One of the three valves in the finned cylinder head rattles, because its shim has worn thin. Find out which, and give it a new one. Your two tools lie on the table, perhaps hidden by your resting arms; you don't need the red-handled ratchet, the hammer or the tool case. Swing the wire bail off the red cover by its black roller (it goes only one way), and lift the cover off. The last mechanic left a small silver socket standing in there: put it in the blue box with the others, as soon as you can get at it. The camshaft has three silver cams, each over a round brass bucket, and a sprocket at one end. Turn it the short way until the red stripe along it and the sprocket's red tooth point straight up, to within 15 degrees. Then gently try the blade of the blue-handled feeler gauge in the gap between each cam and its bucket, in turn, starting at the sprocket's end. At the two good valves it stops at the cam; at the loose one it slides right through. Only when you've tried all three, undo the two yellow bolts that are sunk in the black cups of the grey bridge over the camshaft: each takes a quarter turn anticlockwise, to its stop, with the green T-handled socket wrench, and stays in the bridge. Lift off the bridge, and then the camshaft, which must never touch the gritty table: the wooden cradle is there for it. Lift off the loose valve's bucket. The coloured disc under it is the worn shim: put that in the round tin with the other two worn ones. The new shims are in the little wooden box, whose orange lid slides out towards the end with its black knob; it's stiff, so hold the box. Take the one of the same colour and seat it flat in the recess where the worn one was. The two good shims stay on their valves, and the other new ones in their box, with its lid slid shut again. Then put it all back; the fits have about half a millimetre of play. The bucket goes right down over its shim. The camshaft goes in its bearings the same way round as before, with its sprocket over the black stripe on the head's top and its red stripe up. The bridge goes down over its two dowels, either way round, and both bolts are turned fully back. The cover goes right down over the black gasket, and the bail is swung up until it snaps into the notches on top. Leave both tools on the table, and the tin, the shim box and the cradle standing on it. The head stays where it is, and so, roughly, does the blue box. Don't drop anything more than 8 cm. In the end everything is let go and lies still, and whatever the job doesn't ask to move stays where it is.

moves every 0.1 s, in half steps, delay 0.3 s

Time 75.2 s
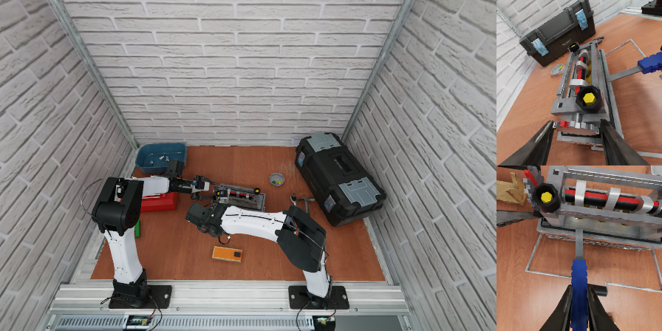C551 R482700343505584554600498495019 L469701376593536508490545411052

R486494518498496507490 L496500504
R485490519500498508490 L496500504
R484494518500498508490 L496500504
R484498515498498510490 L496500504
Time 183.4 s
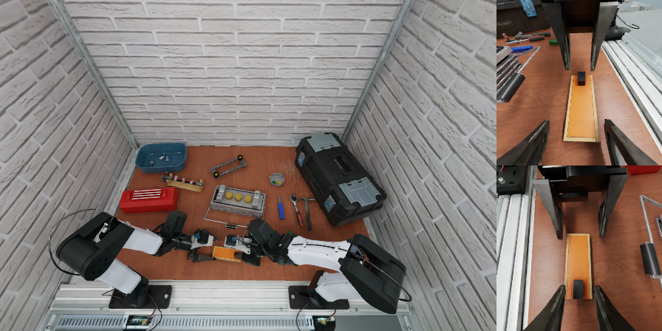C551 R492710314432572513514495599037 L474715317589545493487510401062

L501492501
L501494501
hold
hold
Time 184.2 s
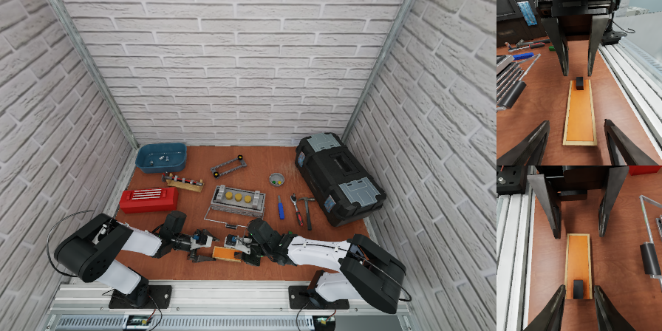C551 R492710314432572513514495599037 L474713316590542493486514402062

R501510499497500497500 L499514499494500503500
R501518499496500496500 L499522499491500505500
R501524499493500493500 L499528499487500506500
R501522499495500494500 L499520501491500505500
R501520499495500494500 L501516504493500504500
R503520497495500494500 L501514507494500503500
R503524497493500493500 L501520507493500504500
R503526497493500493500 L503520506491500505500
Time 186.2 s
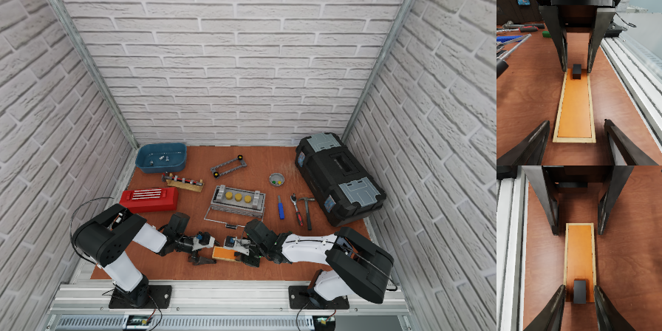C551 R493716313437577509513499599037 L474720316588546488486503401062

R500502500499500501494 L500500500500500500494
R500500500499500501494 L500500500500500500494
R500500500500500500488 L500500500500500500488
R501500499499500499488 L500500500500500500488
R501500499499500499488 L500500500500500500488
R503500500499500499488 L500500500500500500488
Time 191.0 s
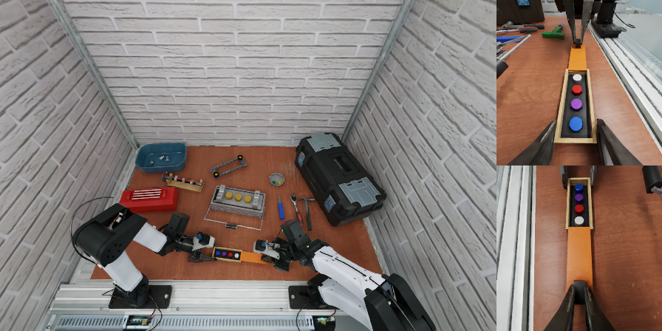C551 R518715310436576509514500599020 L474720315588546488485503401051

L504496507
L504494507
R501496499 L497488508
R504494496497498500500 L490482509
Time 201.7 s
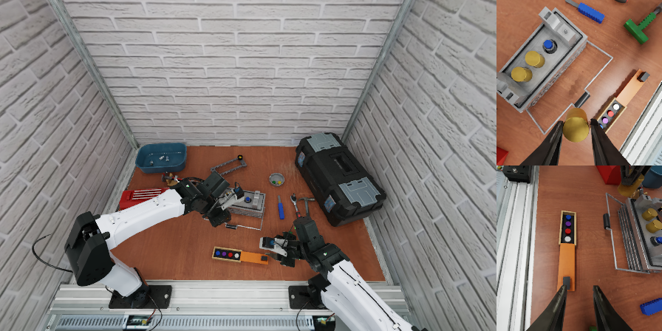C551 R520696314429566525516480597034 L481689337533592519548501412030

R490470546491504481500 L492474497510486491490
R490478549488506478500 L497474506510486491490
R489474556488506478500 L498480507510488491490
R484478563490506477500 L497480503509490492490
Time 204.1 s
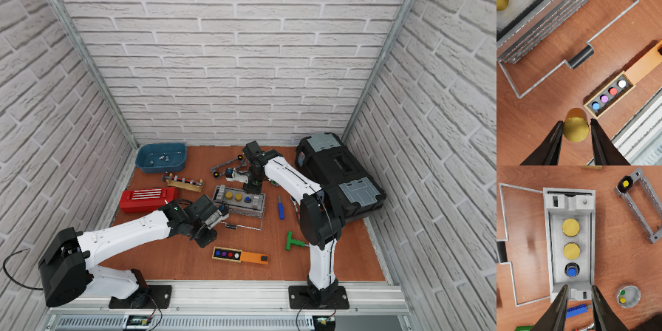C551 R502692371472594517520489597030 L468700325524595518561499421030

R502536485489498491500 L508492512504498499490
R502538485488498492500 L506494513
R502544485488498492500 L506494513
R502540485488498492500 L508492512
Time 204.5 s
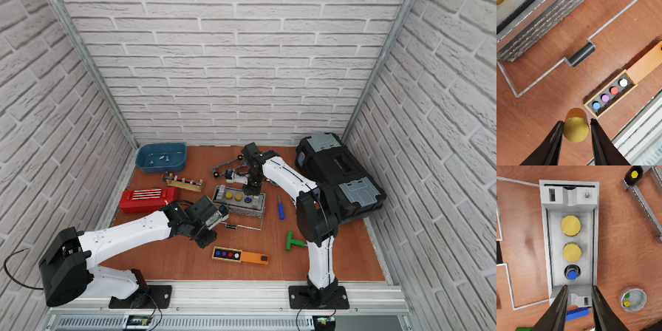C551 R502695371474595515520491598030 L468701324523596517561499421030

R502532485489498494500 L508492512
R502528485492498494500 L508490512506498497490
R502526485492498494500 L509490513506498497490
R502526485492498494500 L509488513506498497490
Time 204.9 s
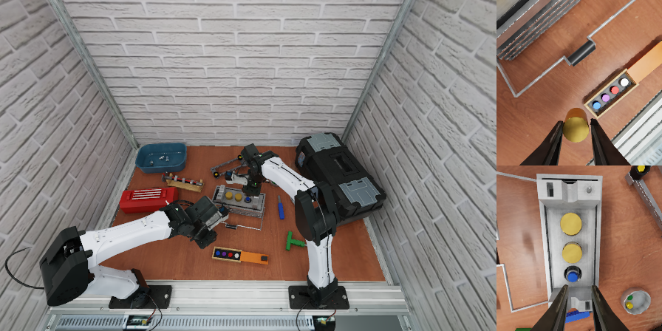C551 R502697371475596513520492598030 L468702324523596517561499421030

R502526485492498494500 L509488513506498497490
R504524486492498494500 L508488512
R505520488493500495500 L507488510
R505512490494500497500 L508490509
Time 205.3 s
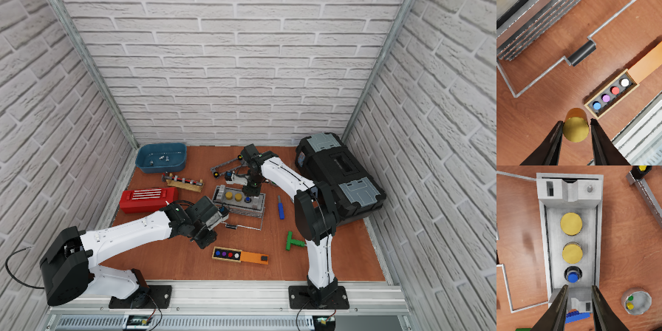C551 R502698371475596512519492598030 L468702325523596517561500421030

R503506492 L505492506
R503504494 L503496503
R502504496
R502504496
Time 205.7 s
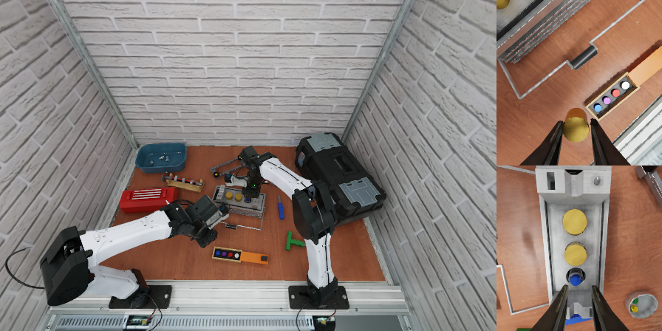C551 R502700370476597510519494598030 L469701326523595519562501421030

hold
hold
hold
hold
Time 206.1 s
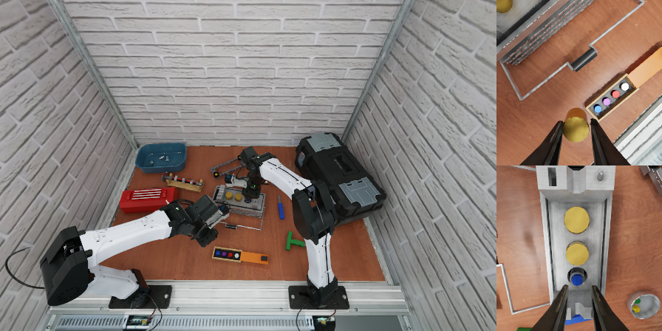C551 R502701369477597509519495598030 L469701326524595519562501421030

R500506500499500499500
R501514499
R501520499496500498500
R501518499
R501516501497500497500
R503514500497500497500
R503516500497500497500
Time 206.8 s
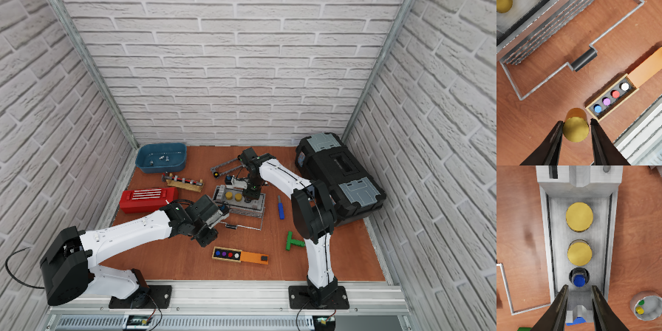C551 R503703369478597507519497598030 L469701326524595519562501421030

R503518500496500498500
R501514501
R501508501
hold
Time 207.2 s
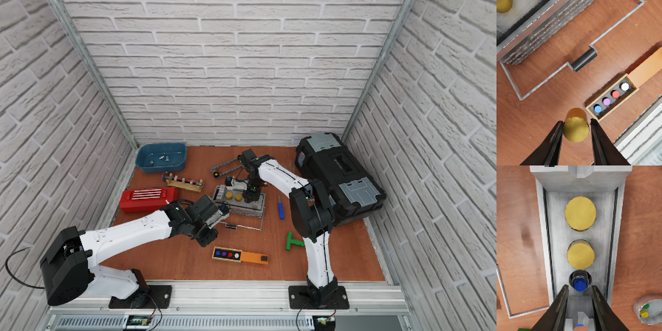C551 R503705368479598506519498598030 L469701326524595519562501421030

hold
hold
hold
R500500503500500500495
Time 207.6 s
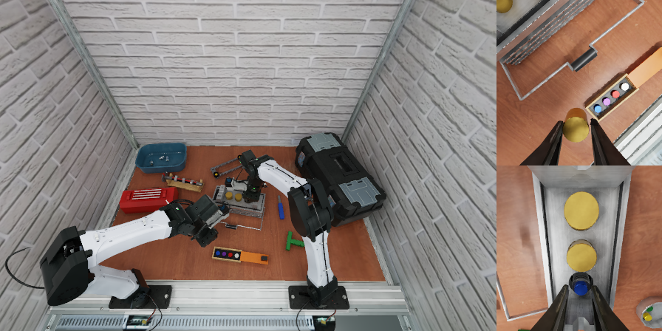C551 R503706368480598505519499598030 L469701326524595519562501421030

R500500503500500500495
R500500503500500500494
R501500501500500500494
R500500500500500500494
R499500499500500500494
R500500500500500500495
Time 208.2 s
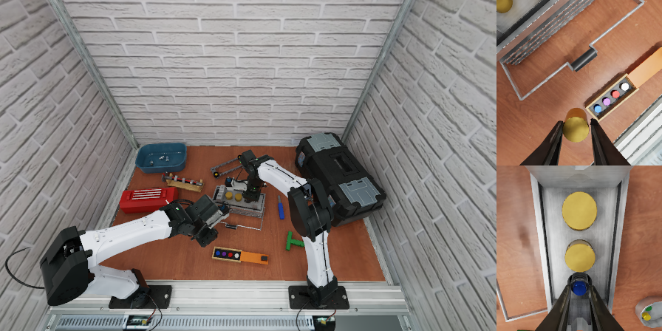C551 R503706369480598505519499598024 L469701326524595519562501421030

R500500500500500500495
R500500500500500500507
hold
hold
hold
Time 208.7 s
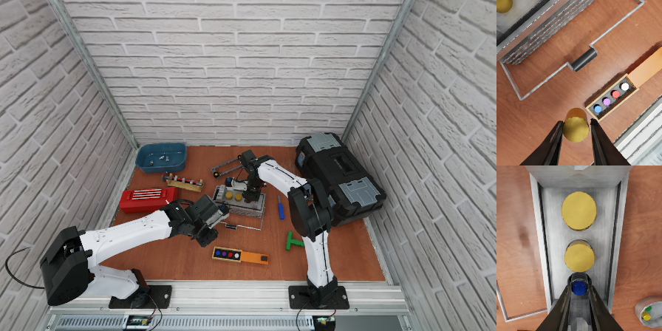C551 R503706369480598505519498598023 L469701326524595519562501421030

R500500500500500500514
R500500500500500500506
hold
R500498500500500500495
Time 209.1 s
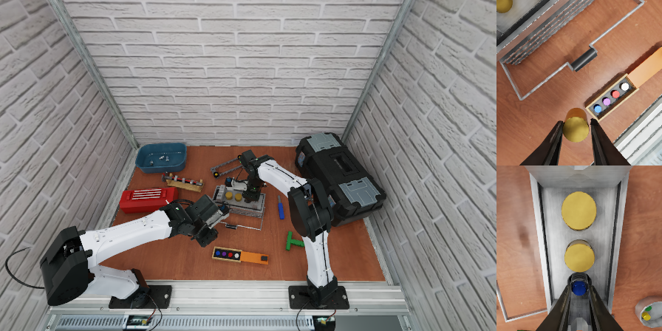C551 R503706369480598505519498598028 L469701326524595519562501421030

hold
hold
hold
R499486501503500503500
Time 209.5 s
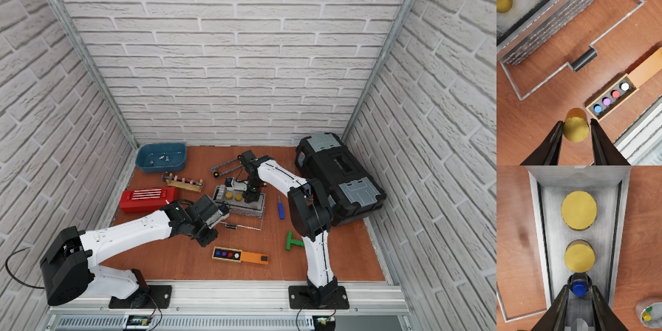C551 R503706369480598505519499598029 L469701326524595519562501421030

R497474503507500505500
R497452506511500506500
R495432507515500511500
R495432507515500511500
R495436507515500511500
R496458504511500506500
R497478503506500503500
R497486503
R499492501501500501500
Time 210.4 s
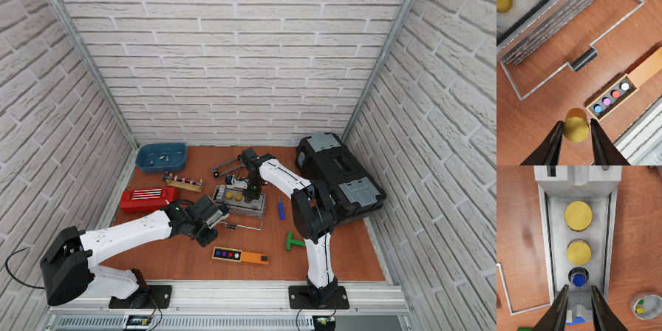C551 R503702369478597509519496598029 L469701326524595519562501421030

R499492501
R499492501
R497492503
R497492503
R497492503
R497492503
R497492503
R497492503
R497492503
R497492503
R498492504
R498492504
R499494501
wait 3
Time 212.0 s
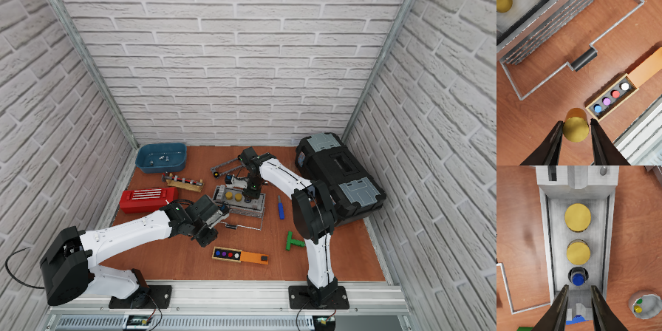C551 R502701369477597509519496598029 L469701326524595519562501421030

R501506499
R501514499497500497500
R502520496
R503518494
R503524494493500495500
R503532494493500495500
R503536494492500494500
R503540494490500495500
R503538494490500495500
R503534494492500494500
R503530494493500495500
R503528497493500495500
R503528497493500495500
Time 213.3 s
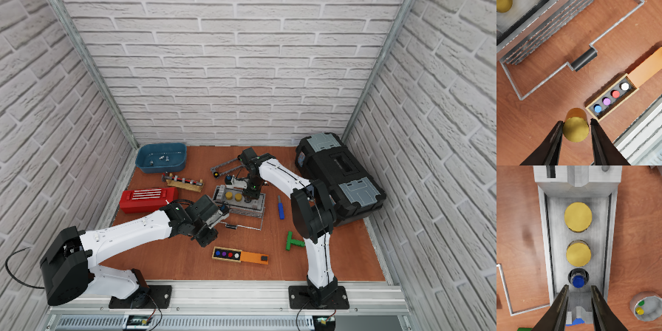C551 R502702369478597508519497598029 L469701326524595519562501421030

R503524497494500497500
R501512499
hold
hold
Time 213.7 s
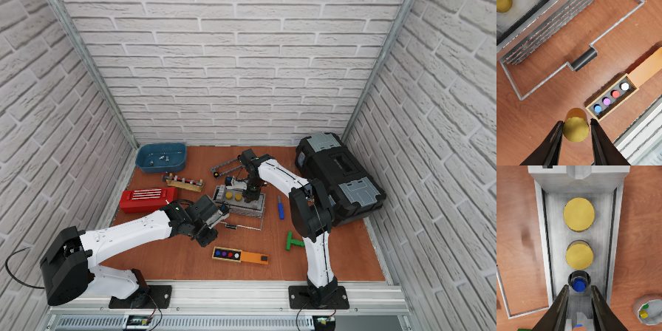C551 R503705369479598506519499598029 L469701326524595519562501421030

hold
R501500499500500500495
R501500499500500500495
R501500499500500500494
R501500499500500500494
R500500497499500499494
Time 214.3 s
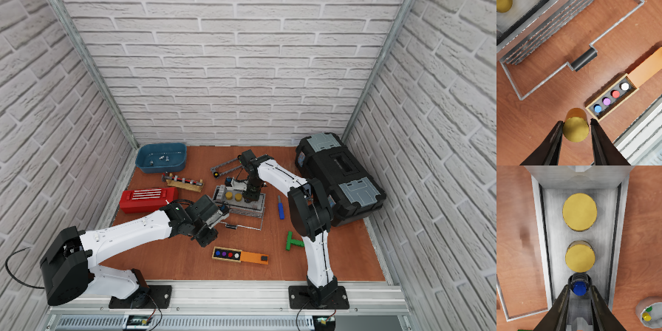C551 R503706369479598505519499598026 L469701326524595519562501421030

R500500497499500499495
R501500499500500500495
R501500499500500500507
hold
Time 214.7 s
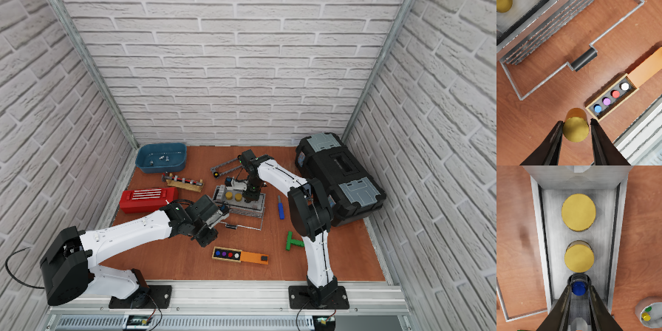C551 R503706369479598505519499598023 L469701326524595519562501421030

hold
hold
R501500499500500500514
R501500499500500500505
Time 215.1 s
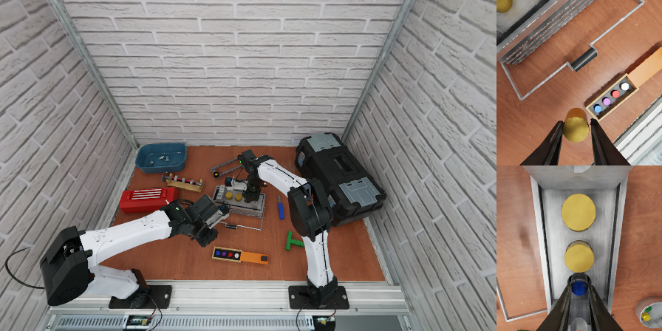C551 R503706369479598505519499598023 L469701326524595519562501421030

hold
R499498501500500500495
R499496501
R497496503
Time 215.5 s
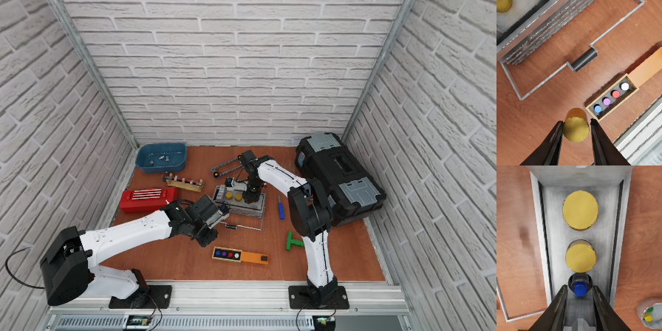C551 R503706368480598504519499598028 L469701326524595519562501421030

R499496501
R497494503
R498492504503500500500
R498492504
R498494504
R498494504
R497494503
R498494504
R498494504
R498494504
R499494501
R499496501
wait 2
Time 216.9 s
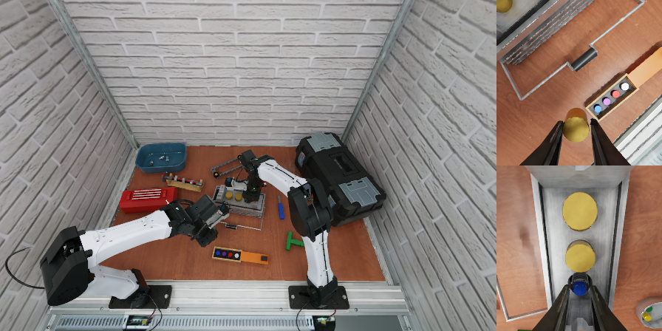C551 R503706369480598505519499598028 L469701326524595519562501421030

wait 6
R499492501
R499484501503500503500
R500486500503500503495
R501492499501500501495
R503504497499500501494
R503514494
R505516493494500497500
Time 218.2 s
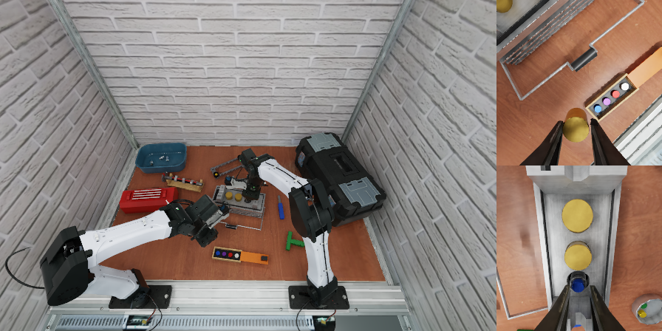C551 R502704369479597507519497598025 L469701326524595519562501421030

R505520493494500497500
R505518493494500497500
R505518493494500497500
R505518493494500497500
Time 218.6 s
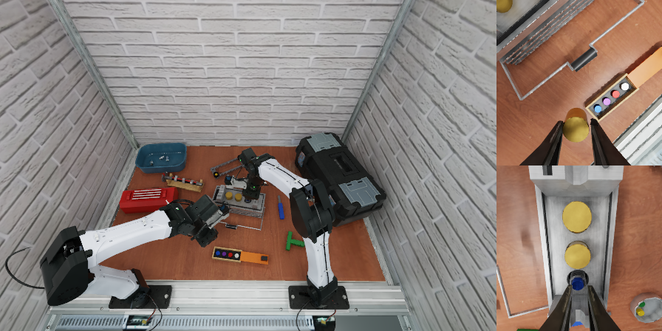C551 R502703369478597508519497598020 L469701326524595519562501421030

R505518493494500497500
R503518494
R503518494
R503518494
R503518494
R503518494
R503514494
R502510496
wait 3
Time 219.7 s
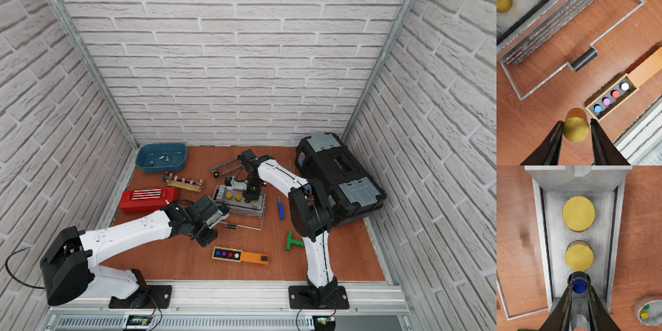C551 R503705369480598506519498598020 L469701326524595519562501421030

R500500500500500500495
R500500500500500500495
R500500500500500500494
R500500500500500500494
R500500500500500500495
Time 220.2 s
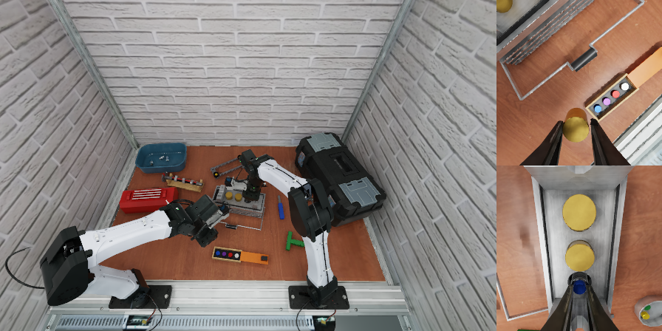C551 R503705369480598506519498598017 L469701326524595519562501421030

R500500500500500500495
R500500500500500500507
hold
hold
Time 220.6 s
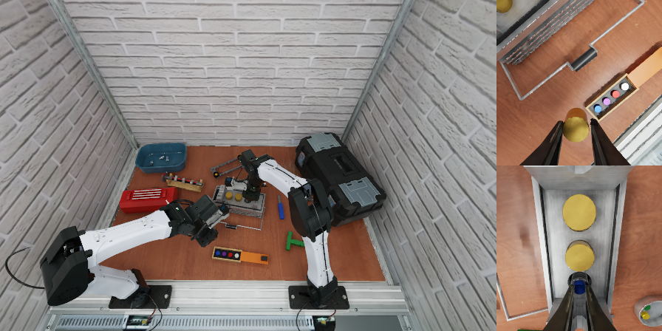C551 R503705369480598506519498598016 L469701326524595519562501421030

hold
R499486501503500503500 L485492511501498499490
R498472504507500505500 L471482521504494496490
R498454507510504508500 L450472531507488493490
R501434510514506509500 L436466539510482491490
R499422511518508511500 L432472532509482492490
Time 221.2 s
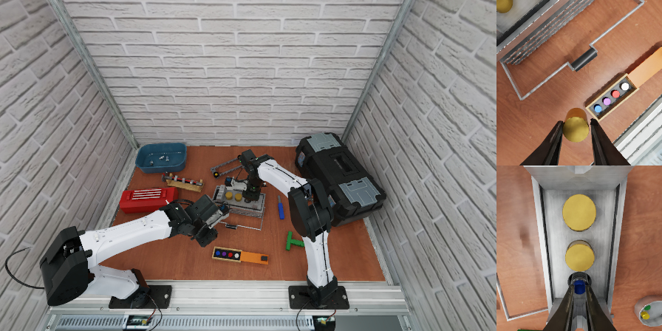C551 R503705369480598506519498598016 L468700327524595521563501422030

R507404526523514514500 L425488524506482495490
R516396539525518515500 L423498519504482499490
R517418533519516512500 L446508508500490500490
R519428542518522511500 L443510506500490500490
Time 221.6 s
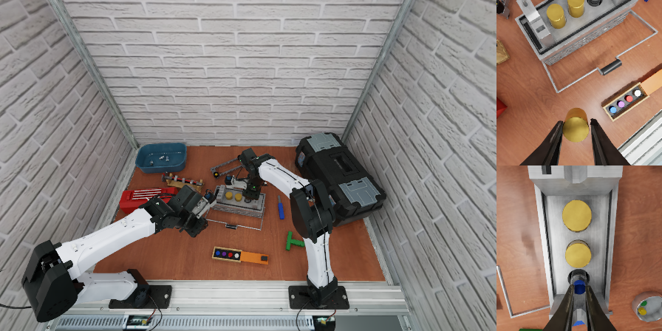C551 R503702369478597508521496598016 L459693334527591531571503430030

R522432548517526509500 L436512507500488500490
R523426555518532511500 L416512511501482501490
R519432548518526511500 L440510505501488501490
R527444554515532511500 L449514500499490501490
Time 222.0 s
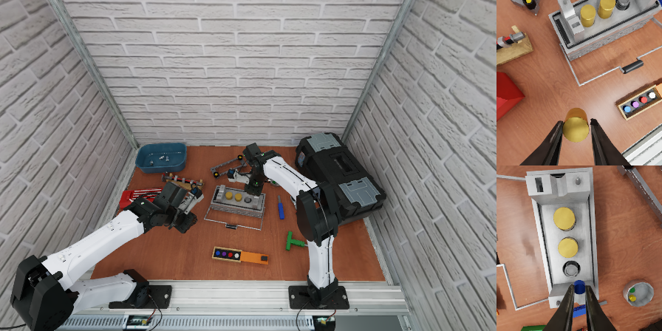C551 R505696373476596515530493595016 L447692338524590536579504439030

R534452561514540509500 L449520495496490501490
R541458579512548511500 L439524495496488501490
R545470586511552509500 L437524495496486501490
R549490585507554507500 L455528492493492501490
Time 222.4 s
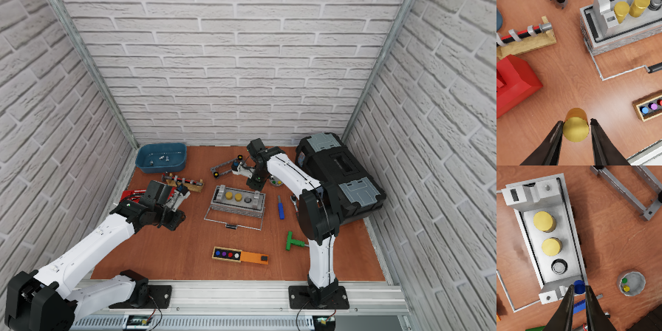C551 R508693377477595520542492590016 L437691340520589540584505446030

R550506579503554506500 L469532490490496501490
R552508579504554507500 L482534489487500501490
R554504581505556509500 L484536488487500501490
R558502580507556507500 L489538488484500501490
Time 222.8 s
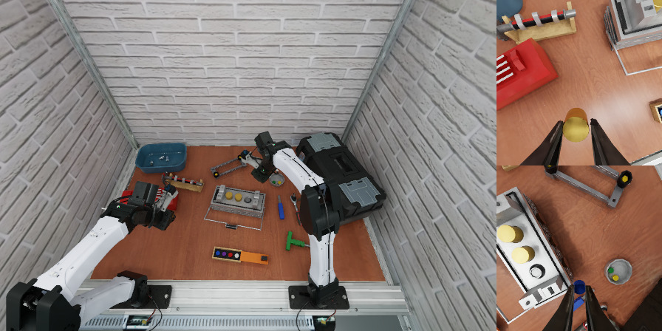C551 R515692388480594526563492577016 L427693340515590541589506455030

R558504580507556507500 L494540487484500501490
R561510577507556507500 L499538487484502501490
R563516573507556507500 L499538487486502499490
R563520567507552505500 L501534489486502499490
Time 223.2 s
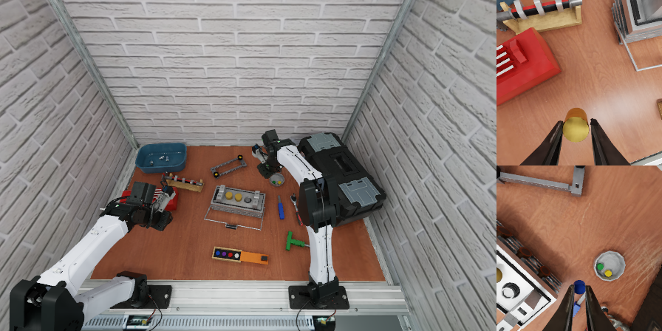C551 R525697398487595528583496555016 L425696339513592537590505456030

R558520561506546503500 L501530489489502499490
R545512553507538502500 L502526490490502498490
R532510544507526502500 L500522492492502500490
R522508534506518500500 L502524490492500500490
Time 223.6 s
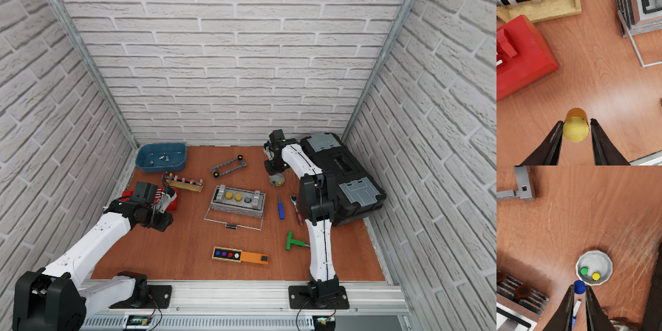C551 R534705405492596527595498533016 L424699339512594533590504456030

R518506529506512500500 L502524490492500500490
R517504528506510500500 L500522492492500500490
R516498526507508499500 L500522492492500500490
R514494528508506500500 L500522492492500500490
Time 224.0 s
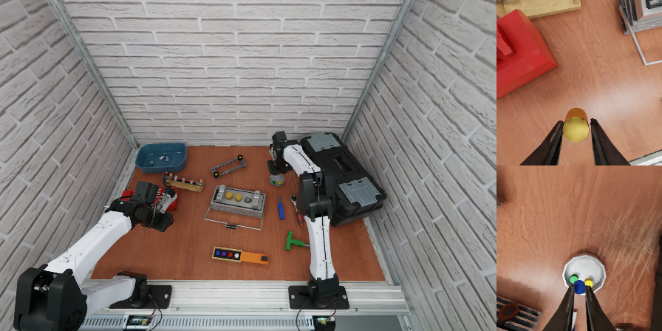C551 R537709407495597525597499524016 L425699339512594532590503456030

R513494526508506500500 L500520492493502498490
R511496525507504499500 L500520492493502498490
R511500525507504499500 L500518492493500498490
R510498523507504499500 L502512496
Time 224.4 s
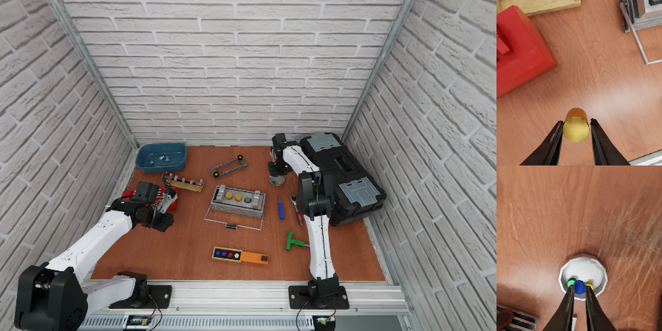C551 R538713407495597523598499521016 L424700338512595530590503456030

R511492525507504499500 L501506499
R511486525510504499500 L501506499
R511484525510504499500 L501506499
R511482525510502499500 L500504500
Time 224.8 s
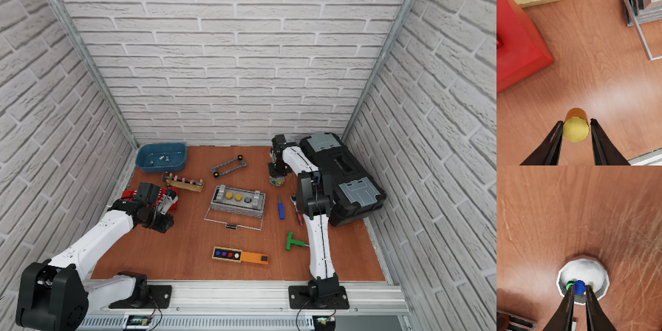C551 R538715406496597522598500521016 L424702338512595528590502456030

R510484523510502499500
R509484522508502500500
R506488516507502499500
R502492509
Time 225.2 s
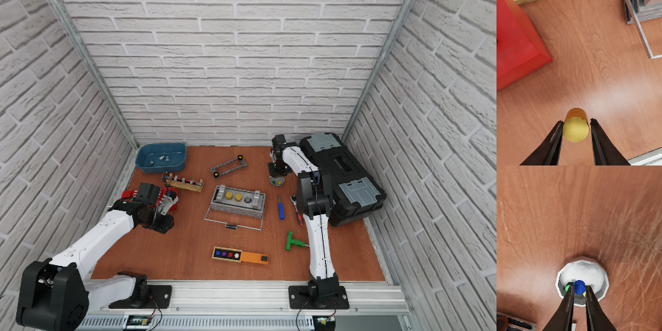C551 R539715407496597523598499520016 L425703337513595527590501456030

R500496503
hold
hold
hold
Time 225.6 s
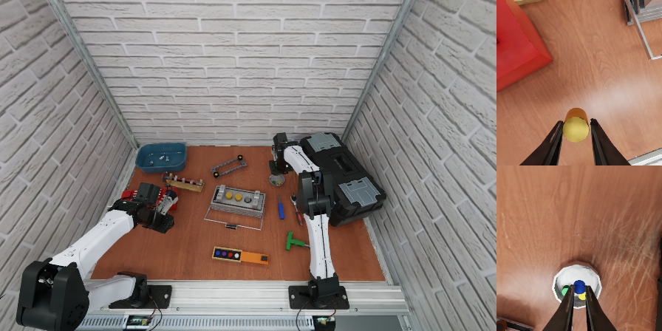C551 R540713410497596526598498519016 L425703337513595527590501456030

R497508497497500500500
R497516497494500500500
R497522497494500500500
R499524493492500500500
R499528487492500500500
R499526490492500500500
R499526490492500500500
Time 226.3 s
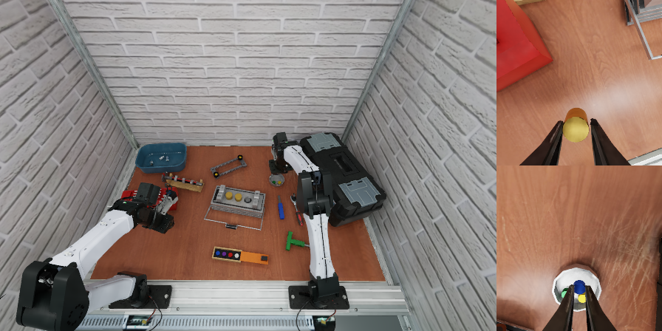C551 R540714410497596526598498519016 L425703337513595527590501456030

R499530490492500500500
R498526489492500500500
R499518490494500500500
R498512491
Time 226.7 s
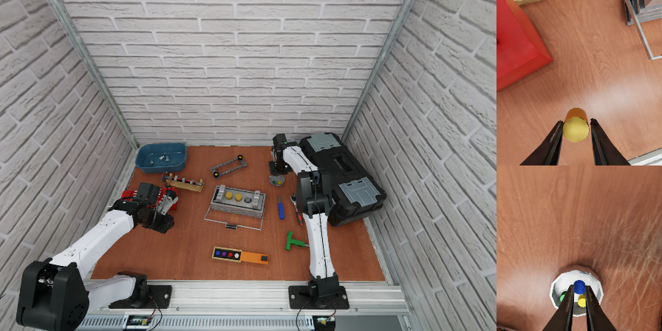C551 R540717410497597524598498519016 L425703337513595527590501456030

R499510493
R499510493
R499510493
R499510493
R499510493
R499508493
R499506493
R499504493
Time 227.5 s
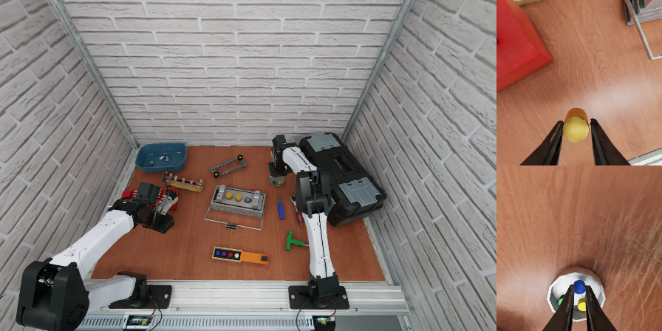C551 R540718410497597523598498519016 L425703337513595527590501456030

R500504494
R500504494
R500504494
R499504496
R500502497
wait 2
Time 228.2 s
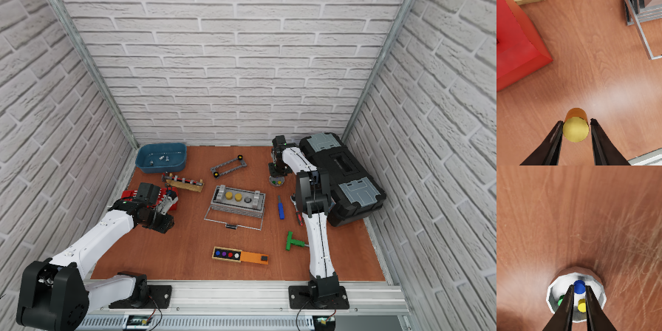C551 R540719409498597522598498519016 L425703337513595527590501456030

R500500500500498500514
R500500500500500500508
hold
hold
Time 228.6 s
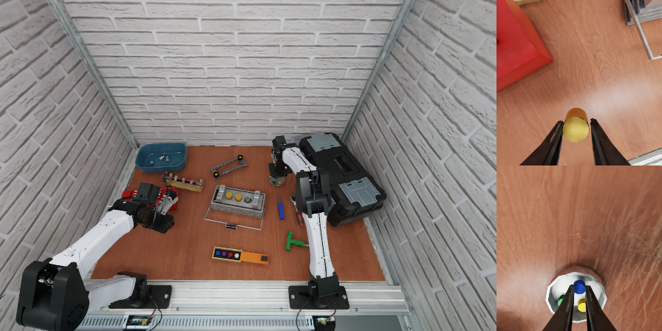C551 R540719409498597522598498519018 L425703337513595527590501456030

hold
hold
hold
R498480504504498502500
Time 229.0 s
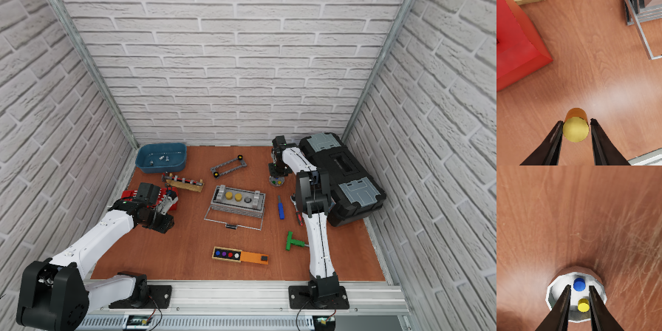C551 R540719409498597522598498519024 L425703337513595527590501456030

R497462511510498502500
R481432509514494504500
R466402504521490505500
R441392494524484505500
R423390486525478507500
R412398485526474508500
R438426494522480507500
R442434490519480507500
R440432487521480508500
